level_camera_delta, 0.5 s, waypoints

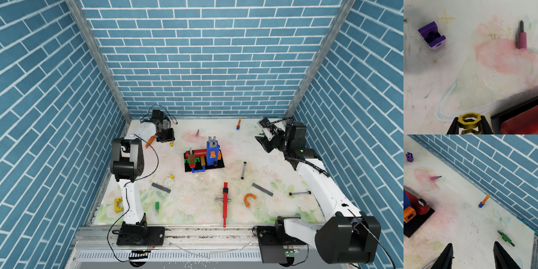R 273 597 496, -37 48 79, 78 -31 55, 43. L -185 778 617, 31 88 36, 95 -32 -3, 22. Camera 861, 0 77 64, 100 1 0

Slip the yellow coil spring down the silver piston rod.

R443485516531476497501 L547425450484496469493
